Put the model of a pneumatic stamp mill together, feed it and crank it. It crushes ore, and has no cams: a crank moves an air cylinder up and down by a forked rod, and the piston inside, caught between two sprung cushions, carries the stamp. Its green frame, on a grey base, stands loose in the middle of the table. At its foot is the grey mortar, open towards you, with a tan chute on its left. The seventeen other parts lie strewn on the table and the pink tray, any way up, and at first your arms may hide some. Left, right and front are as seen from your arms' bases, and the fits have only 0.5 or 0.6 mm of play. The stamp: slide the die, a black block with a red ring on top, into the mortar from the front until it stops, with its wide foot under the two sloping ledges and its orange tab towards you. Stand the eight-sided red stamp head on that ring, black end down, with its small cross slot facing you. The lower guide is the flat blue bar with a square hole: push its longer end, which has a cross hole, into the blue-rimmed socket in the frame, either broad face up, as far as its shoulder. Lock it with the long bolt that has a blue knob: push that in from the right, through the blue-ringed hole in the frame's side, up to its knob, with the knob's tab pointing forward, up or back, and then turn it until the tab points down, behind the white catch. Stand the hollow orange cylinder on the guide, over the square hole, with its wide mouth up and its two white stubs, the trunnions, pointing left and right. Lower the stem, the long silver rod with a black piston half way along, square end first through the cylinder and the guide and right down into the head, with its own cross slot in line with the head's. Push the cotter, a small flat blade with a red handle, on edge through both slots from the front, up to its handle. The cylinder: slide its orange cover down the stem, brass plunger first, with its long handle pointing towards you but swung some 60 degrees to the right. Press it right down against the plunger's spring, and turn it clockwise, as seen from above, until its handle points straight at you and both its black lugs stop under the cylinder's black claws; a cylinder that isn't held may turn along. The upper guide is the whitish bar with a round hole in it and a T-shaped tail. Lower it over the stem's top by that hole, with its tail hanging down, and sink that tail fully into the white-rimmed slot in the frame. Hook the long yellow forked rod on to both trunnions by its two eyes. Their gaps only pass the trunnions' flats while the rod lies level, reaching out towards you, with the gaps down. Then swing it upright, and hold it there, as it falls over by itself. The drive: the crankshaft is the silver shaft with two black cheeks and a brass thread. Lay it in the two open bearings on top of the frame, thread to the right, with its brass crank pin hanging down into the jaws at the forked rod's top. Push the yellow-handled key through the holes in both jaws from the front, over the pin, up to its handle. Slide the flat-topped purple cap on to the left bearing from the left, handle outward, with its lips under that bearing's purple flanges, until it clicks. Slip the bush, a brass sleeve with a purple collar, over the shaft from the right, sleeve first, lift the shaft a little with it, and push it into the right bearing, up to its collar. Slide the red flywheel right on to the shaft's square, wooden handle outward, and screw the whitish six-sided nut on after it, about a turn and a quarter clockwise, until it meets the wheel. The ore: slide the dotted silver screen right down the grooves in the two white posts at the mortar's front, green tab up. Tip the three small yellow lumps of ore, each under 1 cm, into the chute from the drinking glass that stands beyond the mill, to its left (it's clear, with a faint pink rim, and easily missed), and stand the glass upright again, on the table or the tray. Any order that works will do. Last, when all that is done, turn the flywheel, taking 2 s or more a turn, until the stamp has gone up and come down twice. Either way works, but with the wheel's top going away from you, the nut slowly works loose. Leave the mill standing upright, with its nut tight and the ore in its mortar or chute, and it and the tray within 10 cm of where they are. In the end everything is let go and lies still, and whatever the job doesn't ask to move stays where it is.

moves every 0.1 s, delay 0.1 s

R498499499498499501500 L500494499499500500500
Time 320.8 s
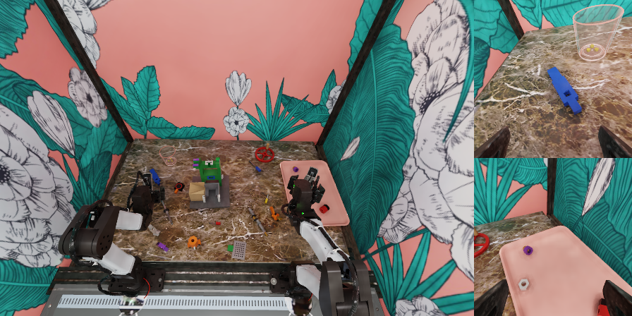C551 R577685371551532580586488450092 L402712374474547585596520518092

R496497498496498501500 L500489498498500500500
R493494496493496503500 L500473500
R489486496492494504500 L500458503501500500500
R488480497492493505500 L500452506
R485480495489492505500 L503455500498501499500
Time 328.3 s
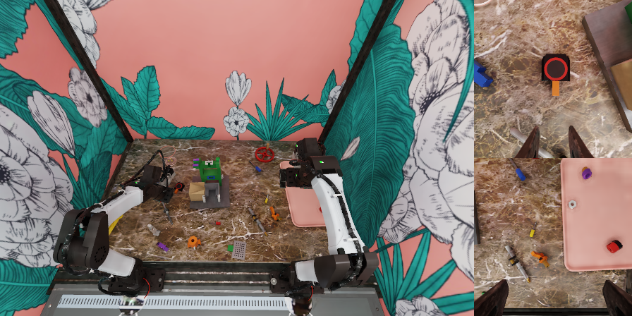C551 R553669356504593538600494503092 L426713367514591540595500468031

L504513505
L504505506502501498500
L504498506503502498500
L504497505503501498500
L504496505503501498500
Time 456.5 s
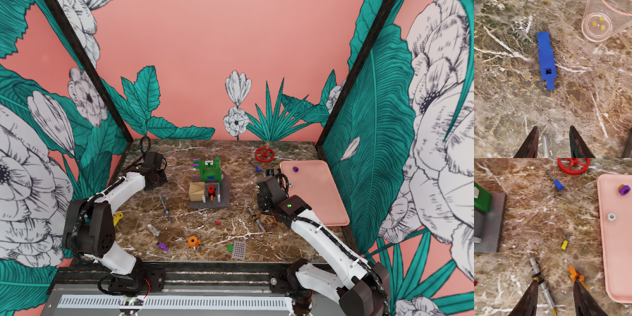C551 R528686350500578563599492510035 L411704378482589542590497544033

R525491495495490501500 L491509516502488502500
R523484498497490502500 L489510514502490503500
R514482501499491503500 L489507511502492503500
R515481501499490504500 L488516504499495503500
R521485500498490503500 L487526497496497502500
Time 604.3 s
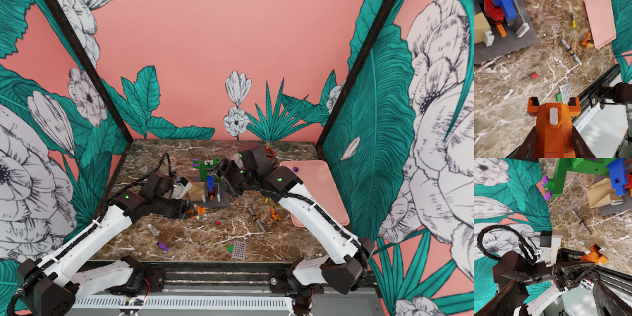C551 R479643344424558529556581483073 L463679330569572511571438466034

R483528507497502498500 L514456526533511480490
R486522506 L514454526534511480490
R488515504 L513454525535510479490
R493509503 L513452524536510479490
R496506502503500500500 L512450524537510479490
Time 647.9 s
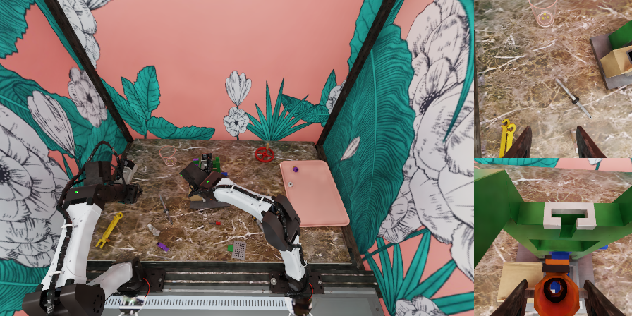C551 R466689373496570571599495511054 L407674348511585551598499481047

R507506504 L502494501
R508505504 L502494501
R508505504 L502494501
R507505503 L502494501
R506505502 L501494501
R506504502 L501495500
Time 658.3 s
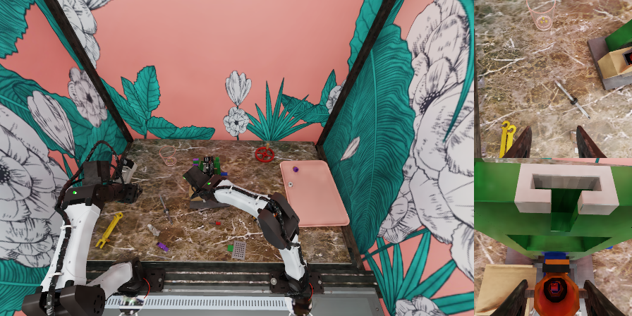C551 R468696375498571571599492510054 L407672348512584553598499480047

R499501499500500500515
R500500499500500500514
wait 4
R500491495501500501500
R500482490502501502500
R501477483501500501500
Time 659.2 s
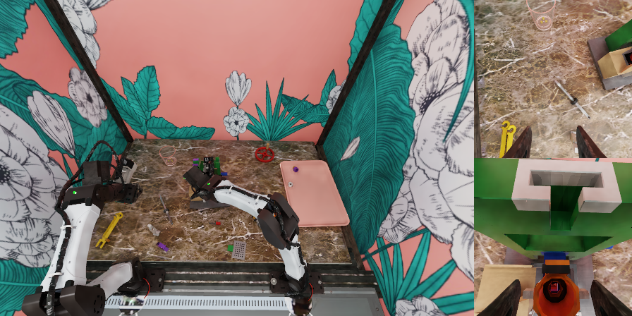C551 R468697375499571571599492510068 L407672348512584553598499480047

R502472478
R501465475
R501459475500500502500
R502455479
R502451481
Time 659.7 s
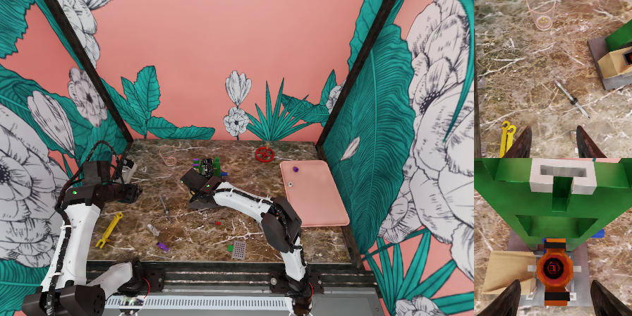C551 R468693369500571570599489511068 L407672348512584553598499480047

R503450482501500503500
R504451482501500503500
R504458484501500503500
R504465486
R504473489
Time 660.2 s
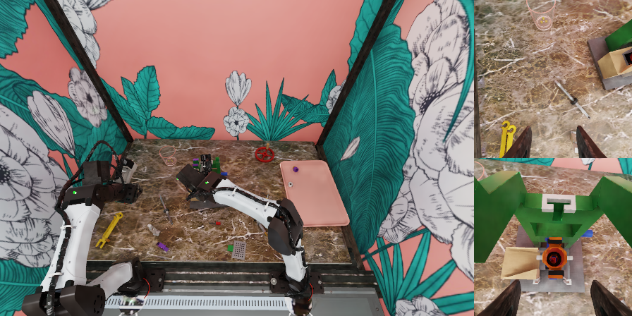C551 R468682366500571570599490510068 L407672348512584553598499480047

R502477491
R501477492502500503500
R500477493502500504500
R499477493502500504500
R499477494502500504500
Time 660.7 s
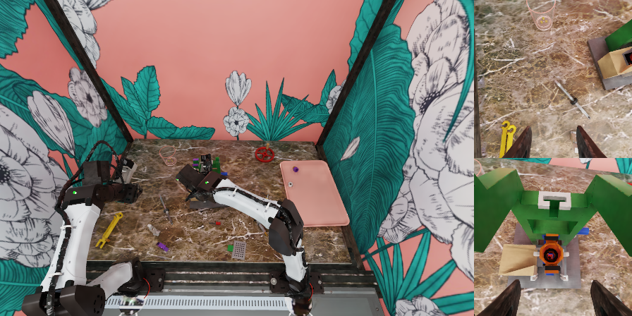C551 R469682365501572569599488510068 L407672348512584553598499480047

R499477494502500505500
R499477494502500504500
R499478494502500504500
R499478494502500504500
R499479494502500504500
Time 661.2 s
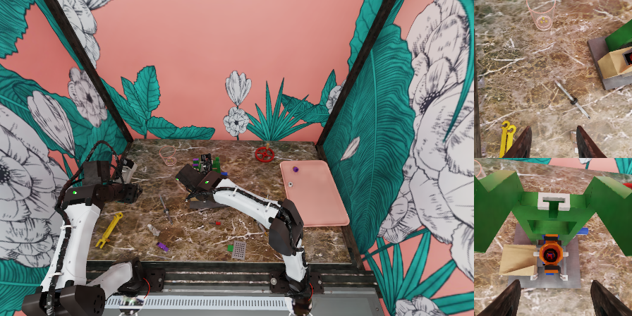C551 R469681365502572569599488510068 L407672348512584553598499480047

R499479494502500504500
R498479494502500504500
R498479494502500504500
R499479494502500504500
R498479494502499504500
R498479494502499504500
R498479494502499504500
R498480494502499504500
R499479494502499504500
R499480494502500504500
R500482495502500504500
R500483495502500503500
R500484496502500503500
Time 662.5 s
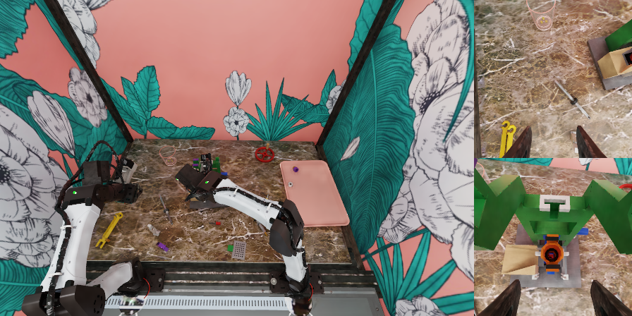C551 R469680364501572570599489510068 L407672348512584553598499480047

R500484496502500503500
R500484496502500503500
R500484496501500503500
R500484496501500503500
R500484496501500503500
R499485496501500503500
R500486496501500503500
R499487496501500503500
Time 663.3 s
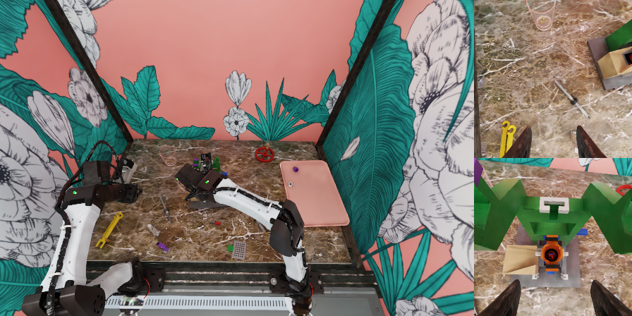C551 R469679364501572570599489510068 L407672348512584553598499480047

R500490496
R500490496
R500490497
R500490497
R500490497
R500490497
R500490496
R500491497
R499493498
R499496499
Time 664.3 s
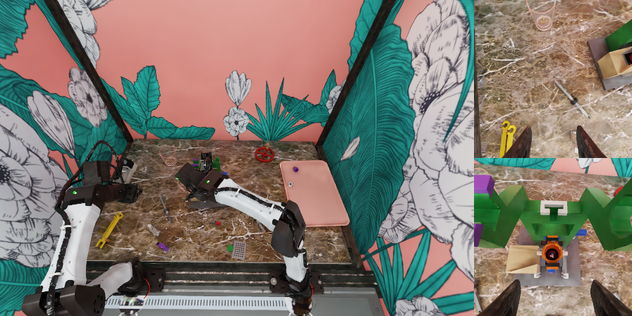C551 R469677363500571570599491510068 L407672348512584553598499480047

R499498499
hold
hold
R505501499500499501500 L502503502498499500481
R512503499499498502500 L503506503496498500481
R526503496498498502500 L503511506493494499489
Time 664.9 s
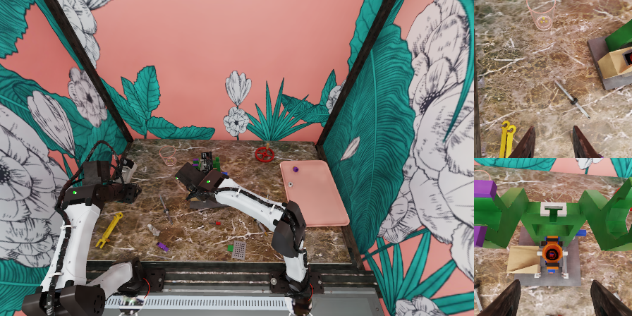C551 R470676363499571571599492510068 L407672348512584552598498480034

R536503495497497502500 L503516509489491499500
R536504497497497502500 L501516509489489499500
R537505497497497502500 L500516508488487499500
R535509496497496501500 L499517506487486499500
R538512495496496500500 L500518507486486499500
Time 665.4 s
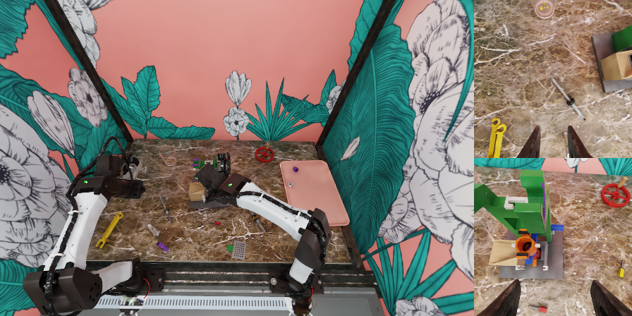C551 R485674360497571570599494510068 L409677352511590543599494489029

R525512498496496500500 L499514503489489500500
R524510498496496501500 L499515502488489500500
R526512497496495500500 L499515502488488500500
R536515494495495499500 L501519504486487499500
R526511497496496500500 L500517501488490500500
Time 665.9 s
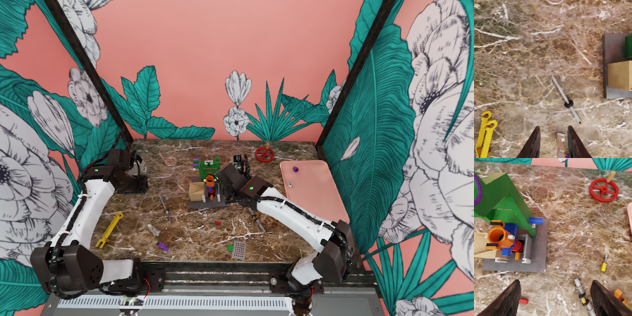C551 R499674358496573568599494511068 L409683357508594533600491502029

R524511495495495499500 L500516499487490500500
R526516492493495497500 L500515500487489500500
R535523487491495495500 L502517502486488500500
R531521489491496496500 L501517499487490500500
R530519487491495497500 L501517497486490500500
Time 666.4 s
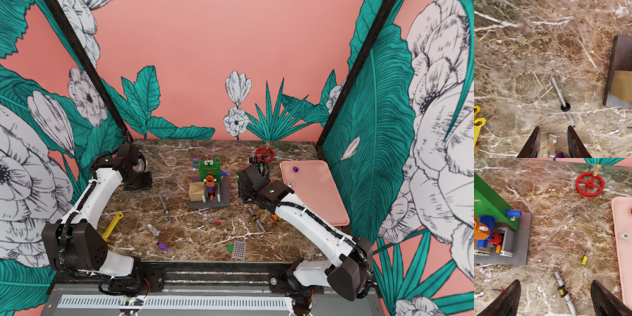C551 R513674356497575566599494512068 L410688361508597522598489515029

R531520487490494497500 L501517498485489500500
R538523485489494496500 L501518500484488500500
R530520486490494497500 L501517497485490500500
R529518487491493498500 L501518494485490500500
R530517488491493499500 L502518494484489500500
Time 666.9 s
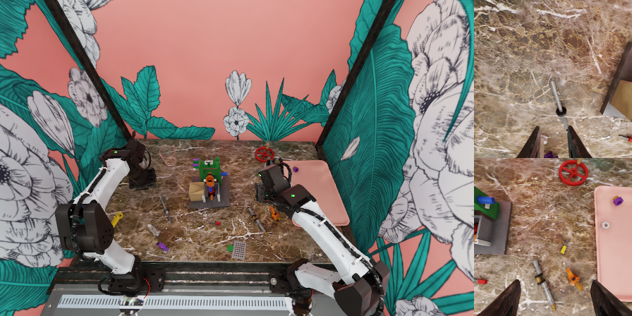C551 R528676352499578562599492512068 L410694365509599510595489528029

R537517488491494500500 L503520496483488499500
R525516489492493500500 L503517494485491500500
R523515489493491501500 L503517492484491499500
R525515490492491502500 L503516492483490499500
R527515491492492502500 L503516493483490499500
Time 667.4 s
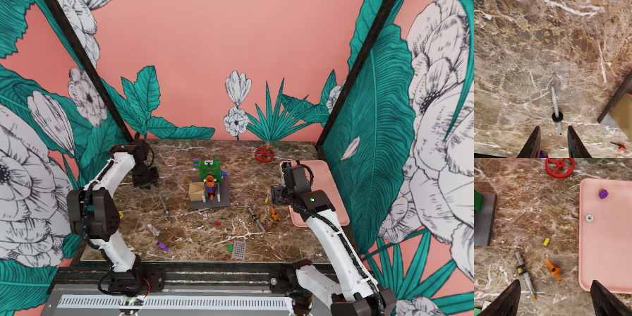C551 R543676349499580560599492513068 L410699369510600500591491541029

R524508493495492502500 L504519490483491499500
R515503496497490503500 L504518486484492499500
R511499498498490503500 L504515486486494499500
R507497500499491503500 L504512487487495499500
R504497503499491503500 L504514485489497499500
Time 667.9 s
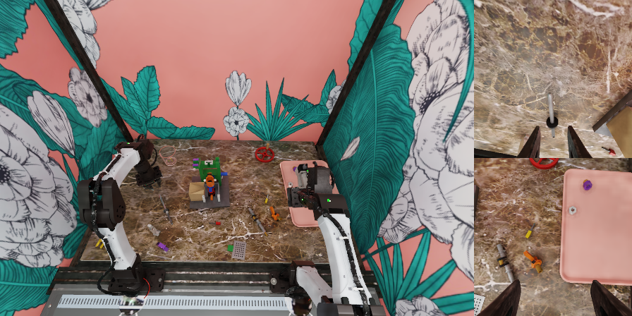C551 R556676347499582557599492513068 L411705372512599492587494549029

R504501504498492504500 L503515484490498500500
R504504504497493504500 L503517483491499500500
R503506504497494504500 L503519482491499500500
R501506504498494504500 L503520482491499500500
R501505505499495503500 L503518483492499500500
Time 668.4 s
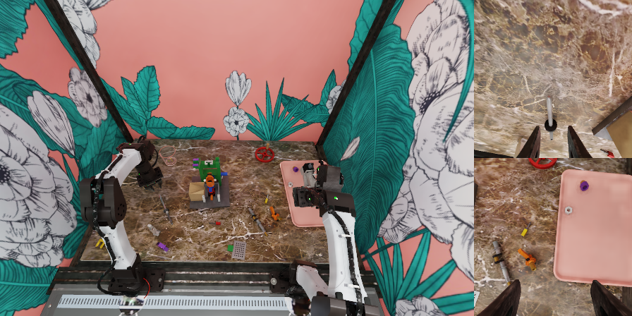C551 R561675346497583556598492516068 L411708372513599490586494551029

R502506506500496503500 L503517484492499500500
R502506507501496502500 L503516484492500500500
R500506507501496503500 L503513485492500500500
R498506507500496503500 L503512484492500500500
R496507507500496503500 L503511483491500500500
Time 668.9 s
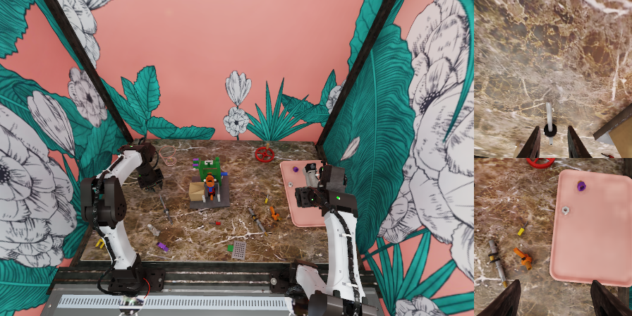C551 R563675346498582557598491517068 L411710372513599491585494552029

R496507506500497504500 L503511482491500500500
R496507506500497504500 L503511482491500501500
R496507506500497504500 L503511482491500501500
R496507506500497504500 L503510483491500501500
R496507506500497504500 L502510483491500501500
R496507506500497504500 L502510483491500501500
R497508505499498503500 L502510483491500501500
R498507504499498502500 L502510483491500501500
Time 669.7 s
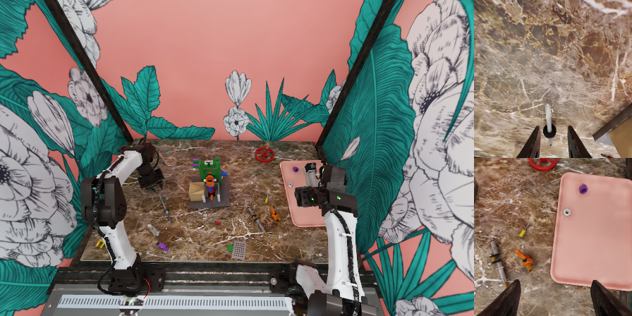C551 R562674347496582558598492518068 L411710372513599491585494552029

R499504502 L502510483491500501500
R499502501 L501509483491500500500
R499502500 L500507485493500500500
R499503500 L499503490495500501500
R500503500 L499500494497500501500
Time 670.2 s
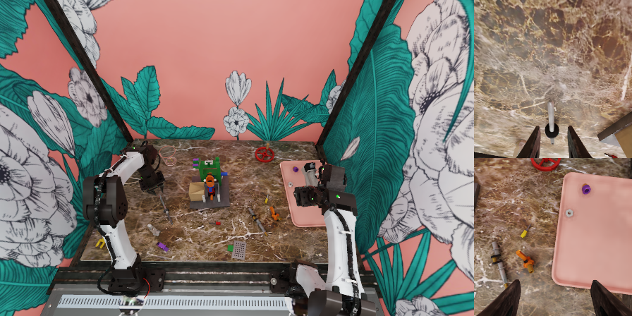C551 R562675348494582557598494520068 L412713369513598486585496552029

R499503500 L499499495
R499503500 L499499495
R500503499 L499499496
R500503499 L499499496
R499502499 L499499496
R500502499 L499499496
R500502499 L499499496
R500502499 L499499497
R500502499 L499500498
R500502499
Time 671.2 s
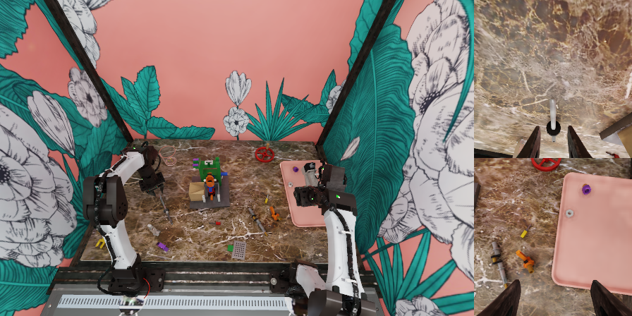C551 R562676348494582557598494520068 L412713368513598484585498552029

R499502499
R499502499
R499502499 L500504499
R499502500 L501509498502500501500
R499502500 L502515497
L502517498504500502500
L502510504506500501500
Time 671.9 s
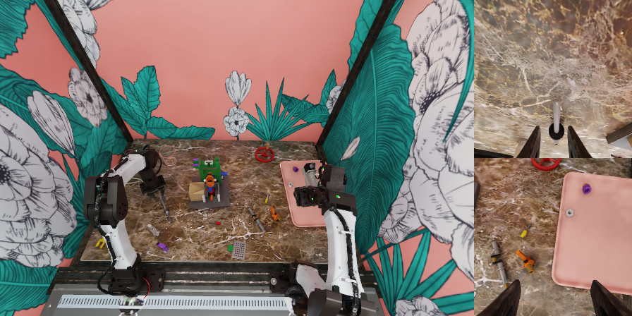C551 R562676348494582557598494520068 L413717365512597481586500552029

L501507507507500501500
L500504509507500501500
L500504508506500501500
L500505507505500500500
L500505507505500500500
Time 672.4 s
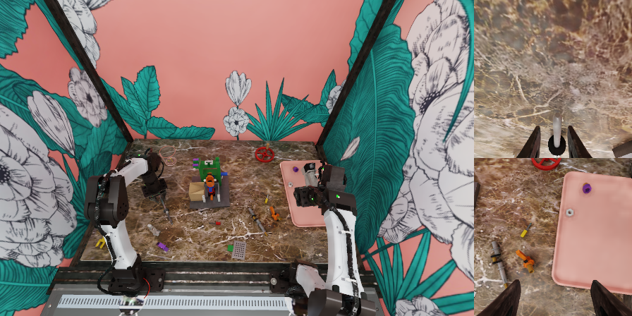C551 R562676348494582557598494520068 L413721365511598482586500551029

L500507505504500500500
L500505505504500500500
L500503505504500500500
L500501505503500500500
L500500505503500500500
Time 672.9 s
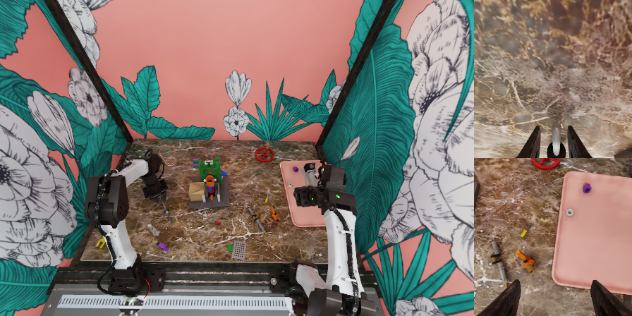C551 R562676348494582557598494520068 L413723365511598483586499551029

L500500505
L500500505
L500500505
L500500504
L500500504
L500500504
L500500503
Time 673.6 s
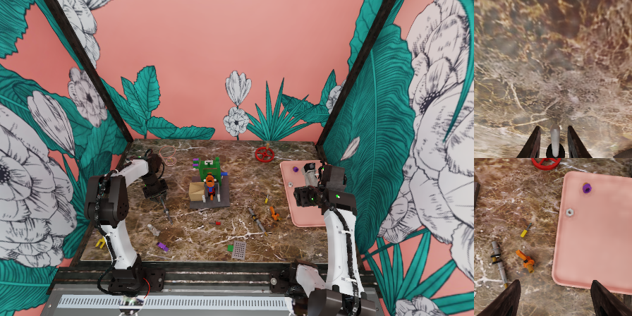C551 R562676348494582557598494520068 L413723365511598484586499551029

L500500502
L500500502
L500500502
L500500502
L500500502
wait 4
